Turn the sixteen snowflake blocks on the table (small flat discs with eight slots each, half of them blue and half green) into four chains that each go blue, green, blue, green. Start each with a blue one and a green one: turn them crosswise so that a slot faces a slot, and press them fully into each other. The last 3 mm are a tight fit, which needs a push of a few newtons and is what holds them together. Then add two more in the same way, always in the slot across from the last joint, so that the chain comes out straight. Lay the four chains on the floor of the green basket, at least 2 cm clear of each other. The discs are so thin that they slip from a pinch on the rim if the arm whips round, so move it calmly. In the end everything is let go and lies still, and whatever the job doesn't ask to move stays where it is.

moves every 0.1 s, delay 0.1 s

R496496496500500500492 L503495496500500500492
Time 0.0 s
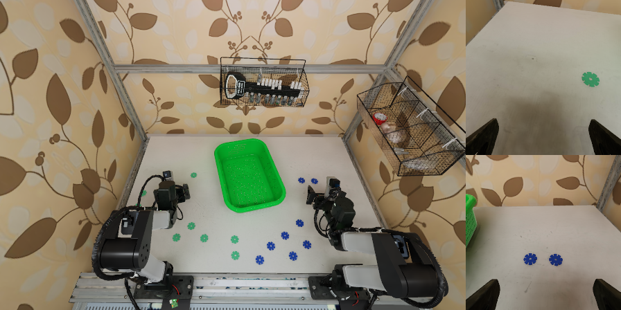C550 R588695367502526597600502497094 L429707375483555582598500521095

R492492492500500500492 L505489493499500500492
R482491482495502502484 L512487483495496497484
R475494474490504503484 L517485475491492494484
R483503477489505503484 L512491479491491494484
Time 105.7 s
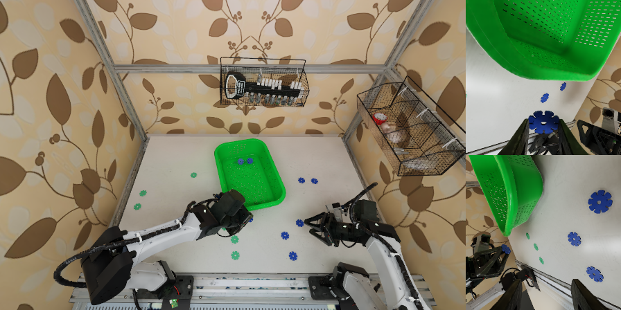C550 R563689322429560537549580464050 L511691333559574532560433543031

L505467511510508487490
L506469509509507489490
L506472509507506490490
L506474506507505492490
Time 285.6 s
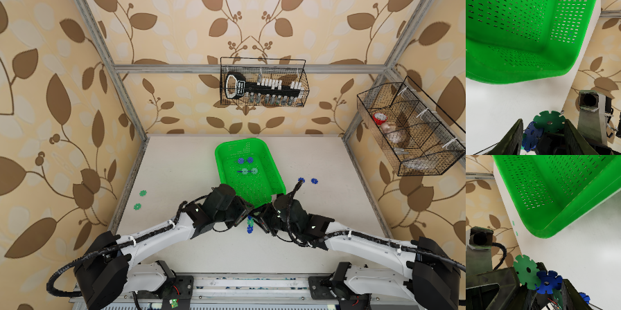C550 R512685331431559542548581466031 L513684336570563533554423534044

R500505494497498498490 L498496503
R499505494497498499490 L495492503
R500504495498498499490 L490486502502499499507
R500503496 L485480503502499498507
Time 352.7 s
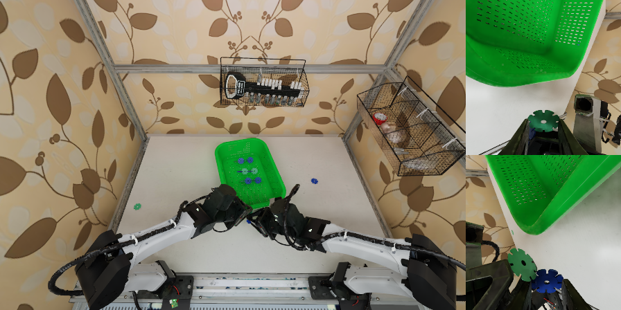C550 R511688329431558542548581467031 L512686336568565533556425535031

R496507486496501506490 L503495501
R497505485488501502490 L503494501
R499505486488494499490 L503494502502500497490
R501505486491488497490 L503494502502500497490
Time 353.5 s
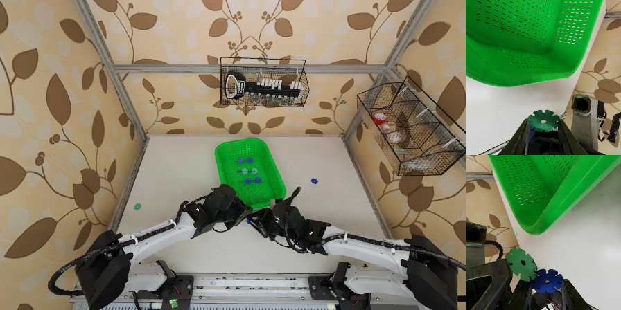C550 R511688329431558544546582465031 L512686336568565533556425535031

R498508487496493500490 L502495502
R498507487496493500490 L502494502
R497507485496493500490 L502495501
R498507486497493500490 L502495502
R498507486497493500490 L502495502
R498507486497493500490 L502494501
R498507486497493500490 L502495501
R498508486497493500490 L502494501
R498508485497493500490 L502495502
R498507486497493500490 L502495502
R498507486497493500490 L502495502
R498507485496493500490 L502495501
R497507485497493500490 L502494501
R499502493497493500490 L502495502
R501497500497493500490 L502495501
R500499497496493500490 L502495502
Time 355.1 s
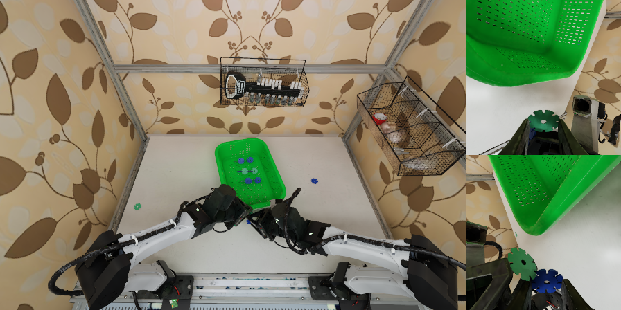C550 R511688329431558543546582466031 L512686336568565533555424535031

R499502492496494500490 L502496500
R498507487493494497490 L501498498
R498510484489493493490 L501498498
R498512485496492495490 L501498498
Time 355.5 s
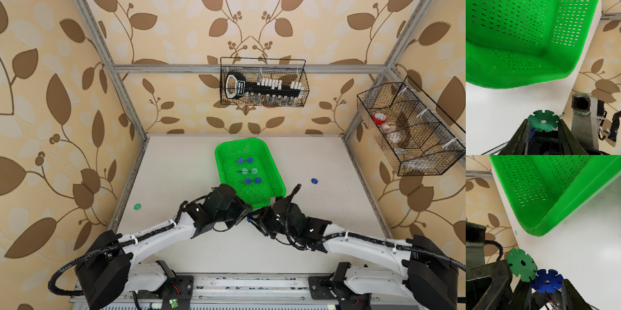C550 R511688330431559541548580465031 L512685337569564534554423534031

R497513487503491499490 L501498498
R495512487505496506490 L501498498
R494512488503501510490 L501498498
R496508488495502507490 L502497498
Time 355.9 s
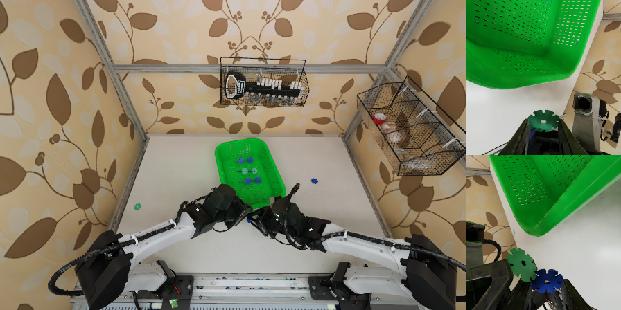C550 R511688329430558541548581467031 L512686336568565534555424535031

R498505488487502502490 L503494499
R500505488488495499490 L504493500
R501506488491489497490 L504493500
R499507488497492497490 L503494500
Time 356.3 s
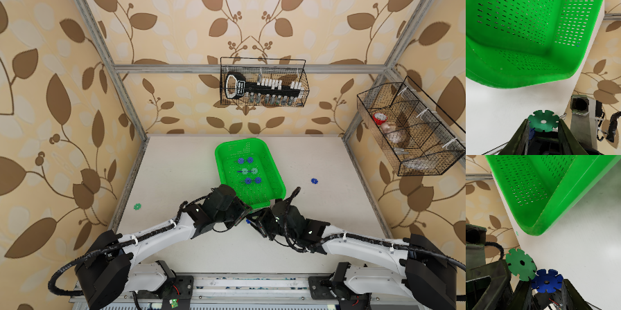C550 R511688329430558541545581462031 L512686336568565534555424535031

R497508488502498496490 L503495499
R497509488501498497490 L502496499
R499508489499496498490 L502495499
R499508490497495500490 L503495500
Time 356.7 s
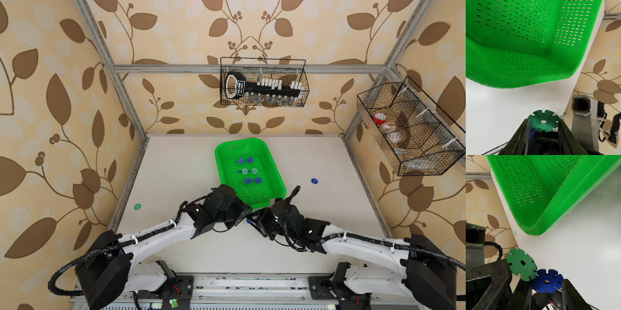C550 R511688329431559542546581464031 L512686336568565534555424535031

R499508489497495500490 L503495500
R498508488497494500490 L503495500
R498508488497494500490 L503495500
R498507488497494500490 L503495500
R498508488497494500490 L503495500
R498508488497494500490 L503495500
R498508488497494500490 L503495500
R498508488497494500490 L503495500
R498508488497494500490 L503495500
R498508488497494500490 L503495500
R498508488497494500490 L503495500
R498508488497494500490 L503495500
R499502493498494500490 L503495500
R501497498499494500490 L503495500
R501499495499494500490 L503495500
R500502492499496500490 L503495499
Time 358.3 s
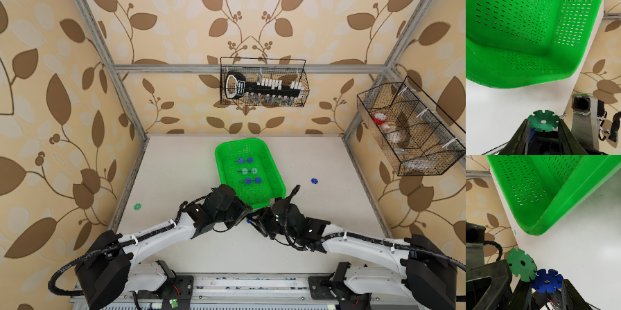C550 R511688329430559541547581464031 L512686336568564534555424535031

R499506484496495497490 L502496499
R499509479494494494490 L502496498
R500510479494494494490 L502496498
R500512481500494496490 L502496499
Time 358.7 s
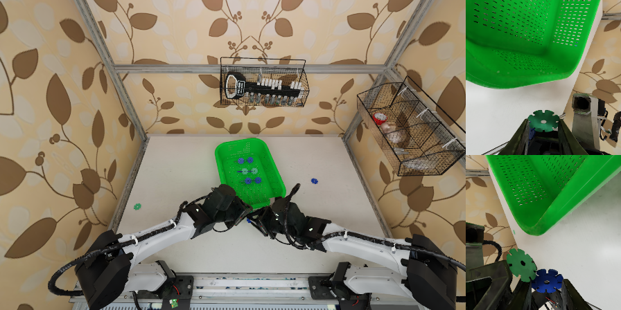C550 R511688329431560540549580464031 L512686336569564534554423534031

R499514483506492500490 L501496499
R497513483506496505490 L501496500
R495512484504500510490 L502496500
R496510483494501506490 L502495500
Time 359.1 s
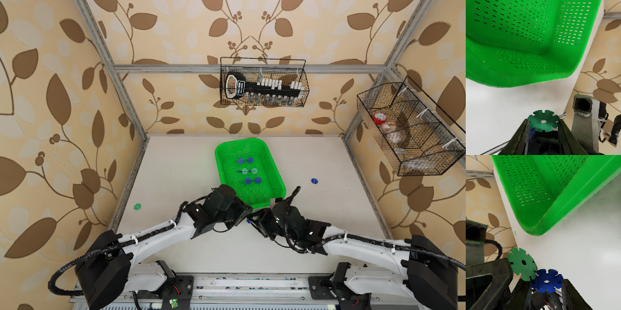C550 R511689329430556545547583469031 L512686336568565533555424535031

R497507482486500502490 L502494501
R499507483487493498490 L502494502
R501507483490486496490 L503494502
R499509483496490496490 L503494502
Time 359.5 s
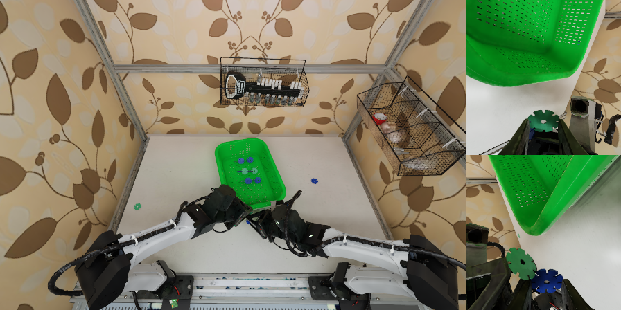C550 R511689329430556545543583464031 L512686336568565533555424535031

R497510483501496495490 L502495502
R498510484500496496490 L502496501
R499510484497494498490 L502495501
R499510485495492500490 L502495502
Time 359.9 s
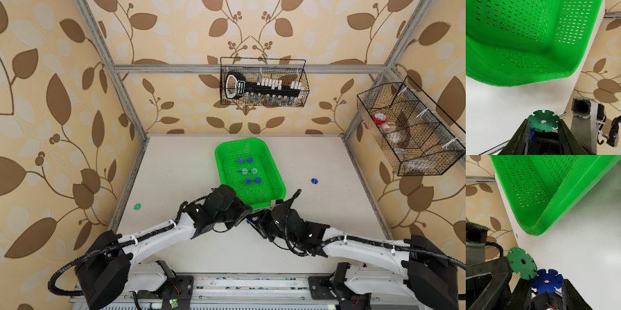C550 R511689329432557546546582466031 L512686336568565533555424535031

R499510484495492500490 L502495502
R498510483495492499490 L502495502
R498510483496492499490 L502495502
R498510483496492499490 L502495502
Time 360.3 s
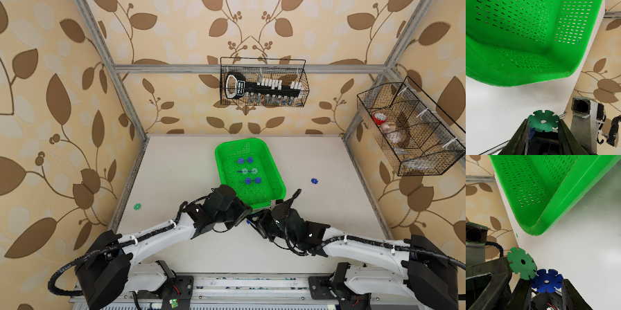C550 R511689329432557546545582466031 L512686336568565533555424535031

R498510483496492499490 L502495502
R498510483496492499490 L502495502
R498510483496492499490 L502495502
R498510483496492499490 L502495501
R498510483496492499490 L502495502
R498510483496492499490 L502495502
R498510483496492499490 L502495502
R498510484496492499490 L502495502
R500503492496492499490 L502495502
R501497501496492499490 L502495502
R500499497495492499490 L502495502
R499502493496494499490 L502496501
R498510483493494497490
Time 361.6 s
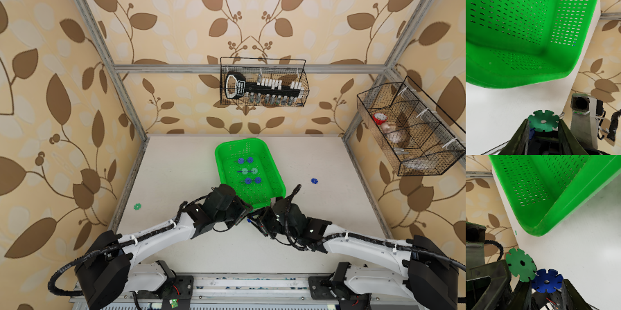C550 R511688330430558542547581465031 L512685337569563535554423534031

R497514478490493495490 L500499498
R497517475488493494490 L500499498
R498518478495493496490
R498520480502492499490
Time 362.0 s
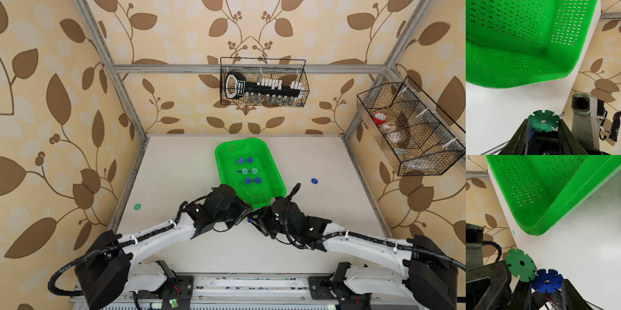C550 R511688329431561540549579463031 L512685336569564534554423534031

R496519481503496505490 L501498499
R494517482501500509490 L501497500
R496513482492501506490 L503495501
R498509481484500501490 L504493502
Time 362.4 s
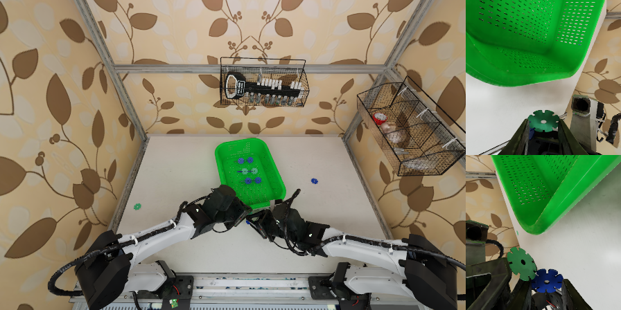C550 R510689328429555545544584467031 L512687335568566533556425535031

R500510482486492498490 L504493502502500498490
R502510482490485495490 L504492502502500498490
R500512482496489495490 L504493502
R498513483500496494490 L503493503
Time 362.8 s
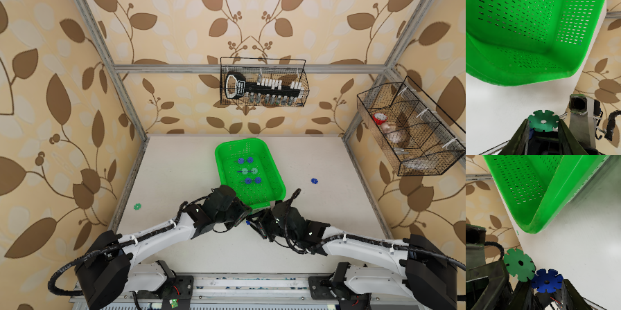C550 R510689328429557541543581461031 L512687335568565533556425535031

R498513484499497496490 L503493503
R500512484497494497490 L503493503
R500512485495493499490 L503492503502500498490
R500512484495493499490 L503493503502500498490
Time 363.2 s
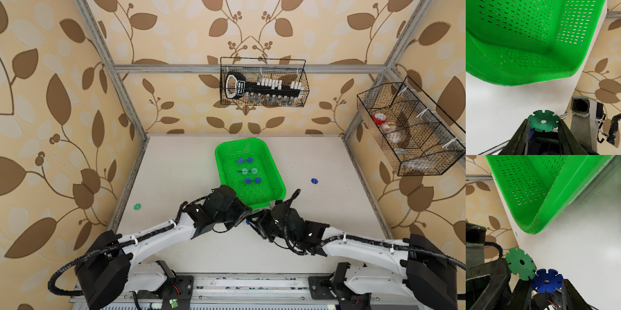C550 R510689328431558543545581463031 L512687335568566533556425535031

R499512483495492499490 L503492503502500498490
R499512483495492498490 L503492503502500498490
R499512483495492498490 L503493503502500498490
R499512483495493498490 L503492503502500498490
R499512483495493498490 L503492503502500498490
R499512483495493498490 L503493503502500498490
R499512483495493499490 L503493503502500498490
R499512483495493498490 L503492503502500498490
R499512484495493498490 L503493503502500498490
R499512484495493499490 L503492503502500498490
R499512484495493499490 L503492503502500498490
R499512483495493498490 L503492503502500498490
R500506488495493498490 L503493503502500498490
R501501494495493498490 L503493503502500498490
R502497497495493498490 L503492503502500498490
R502493500496493499490 L503493503
R502493498497494500490 L502494502
R503493497499496501490 L501496501
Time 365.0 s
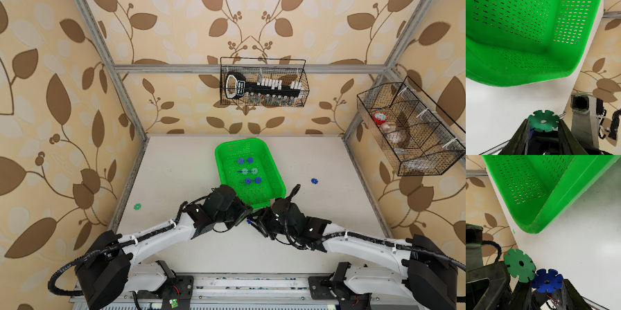C550 R511688329430561538548579462031 L512686336569564534554423534031

R502495495499497501490 L500498500
R502495493500497501490
R501498490499497501490
R501500488499497501490
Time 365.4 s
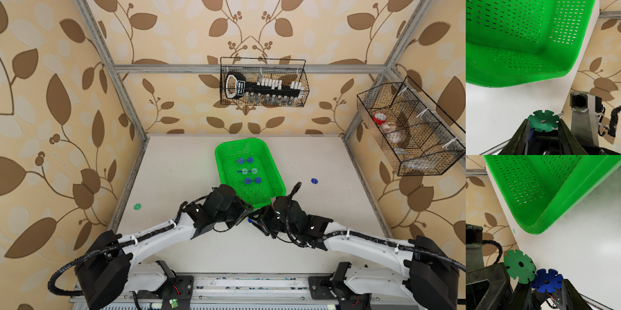C550 R512687329430561538548579462031 L513685336570563534553422533031

R501501489499497501490 L498501500
R501502489499497500490 L498502500
R501503490499497500490 L497503500
R501504490499497500490 L497504500
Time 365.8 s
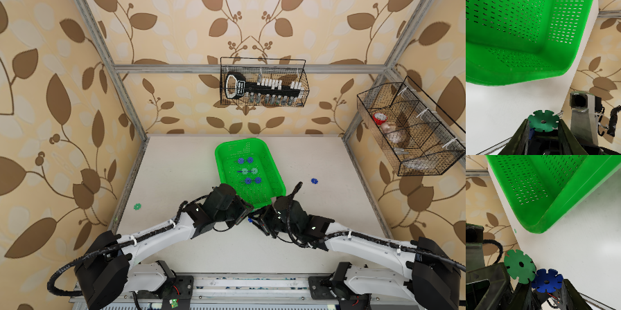C550 R512686329430560538547580462031 L513684336570562534553422533031

R501504490499497500490 L498504500
R501504490499497500490 L498504500
R501504491 L498504500
R501504492 L497504501
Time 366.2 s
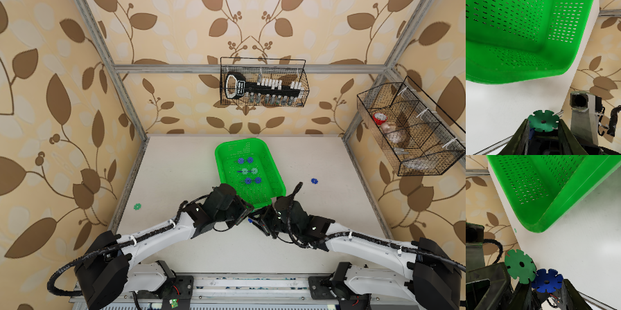C550 R512686329429560538547580462031 L514684336571563533554422533031

R500504494 L497504503
R500504495 L496503504
R500504495 L496502506502497501490
R500504495 L496502507502497501490
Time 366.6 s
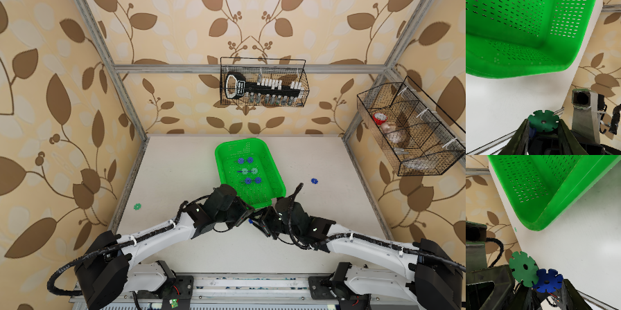C550 R512686328429559538547580463031 L514684334571563531554423534031

R500504496 L496502506502497501490
R501504496 L496502506502497501490
R501504496 L496502506502497501490
R501504496 L496502506502497501490
R501504496 L496502506502497501490
R501504496 L496502506502497501490
R501503496 L497502505501497501490
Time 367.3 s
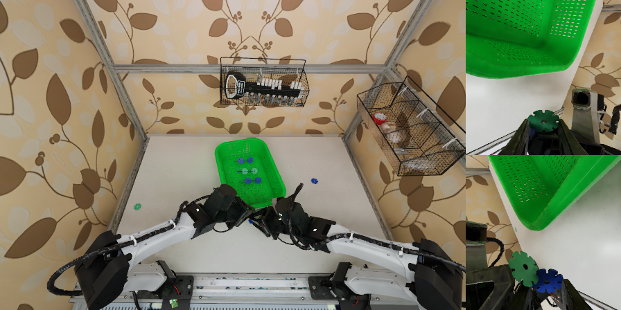C550 R512686328429559538547580463031 L514684334571563531554423534031

R501503497 L497501504
R501503497 L498501503
R501503497 L498501503
R501503497 L498501503
R501503497 L498501503
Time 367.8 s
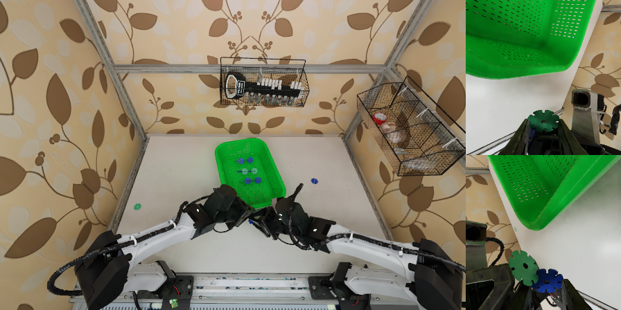C550 R512686328429559538547580463031 L514685334571563531554423533031

R500502497 L498501503
R500502498 L498500503
R500502498 L498500503
R500502498 L498500503
R500502498 L498500503
R500502498 L498500503
R500502498 L498500503
R500502498 L498500502
R500502498 L498500502
R500502498 L498500502
R499500502 L499500502
R499499506 L499500502
R498498508 L499500502
R498497509 L499500502
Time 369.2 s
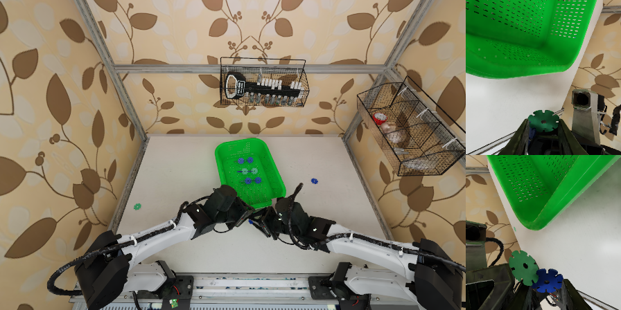C550 R512686328429560537548580463031 L514685334571563531554423534031

R498496510
R499494511
R499492513502502501490
R500490514503502501490
